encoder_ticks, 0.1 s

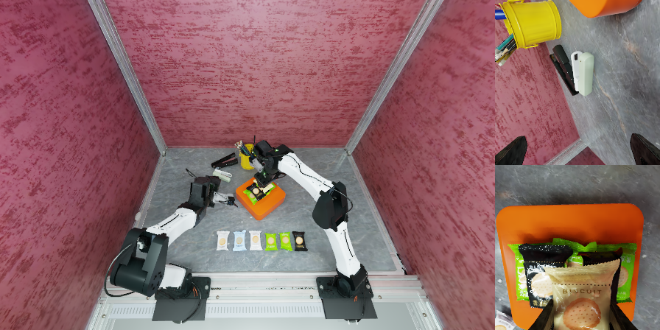R joints 36 131 128 -73 0 -3, 401 -11 132, 18 13 -97, 62 -78 1, 41. L joints -15 79 36 10 -3 98, 383 216 127, 82 -15 -55, -50 27 -82, 91. Camera -131 74 893, 64 -1 -77, -1 -100 1
2459,3538,3500,1213,2047,2020,41,1880,2945,2458,2158,2009,3158,91

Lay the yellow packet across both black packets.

2463,3528,3456,1257,2033,2020,40,1880,2945,2458,2158,2009,3158,92
